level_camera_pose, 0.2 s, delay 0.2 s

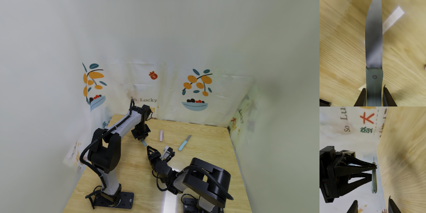R -48 728 313, -50 18 85, 10 98 -15, 36. L -97 737 385, 1 100 -7, 86 3 52, 20. Camera 838, 2 74 67, 100 -2 0
R488682328450518585510598485036 L476684346501600493586503552020

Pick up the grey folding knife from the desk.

L476683346502600494585502552007
